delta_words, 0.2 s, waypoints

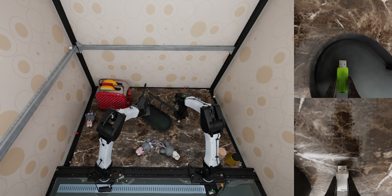R 269 877 527, 0 100 -2, 100 0 10, 16. L -2 855 582, 21 82 54, 97 -25 1, 17. Camera 893, 1 76 65, 100 -2 0

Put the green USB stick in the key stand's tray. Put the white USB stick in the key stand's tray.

R close 7 L right 11 up 7 away 20 tipaway 3 ccw 1 tipright 1 close 15
